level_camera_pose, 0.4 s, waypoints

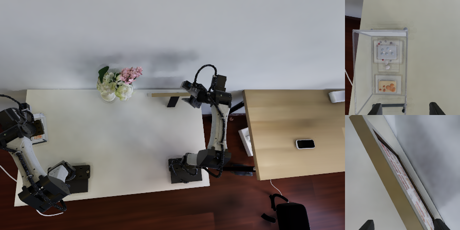R 248 904 353, -56 75 35, 40 -13 91, 57. L -453 1022 185, -13 94 33, 96 4 26, 46. Camera 1158, 19 95 25, 98 -19 0
R562726338444575535540487591057 L387755296487594533596504526046

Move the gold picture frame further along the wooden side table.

R556725336426564518494466594057 L387754297491593535597500524045
